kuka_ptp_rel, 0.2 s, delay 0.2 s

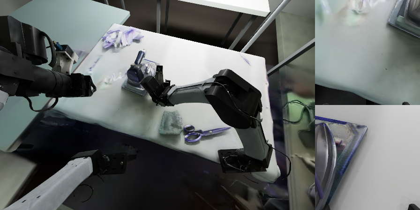R joints 52 138 85 7 48 37, 430 41 14, 87 -8 -49, -10 -100 -1, 77. L joints 6 67 67 -67 2 5, 258 329 214, 41 0 -91, 1 -100 0, 70. Camera 38 78 562, 39 -3 -92, -4 -100 2

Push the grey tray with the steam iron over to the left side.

R: PTP_REL {A1 -0.28, A2 0.22, A3 0.49, A4 -1.50, A5 0.27, A6 0.21}
R: GRIP(79.9)
L: GRIP(70.2)
